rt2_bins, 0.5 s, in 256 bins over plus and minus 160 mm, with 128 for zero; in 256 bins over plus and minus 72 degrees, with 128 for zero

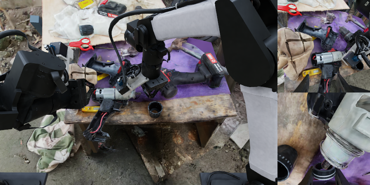R 311 -67 23, -4 4 -100, 86 51 -1, 34. L 236 114 138, 73 -31 -61, -18 -95 26, 45. Camera -84 -36 542, 60 0 -80, 0 -100 0

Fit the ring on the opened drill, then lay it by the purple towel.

0 128 128 128 128 128 128 119 128 128 128 128 128 128 128
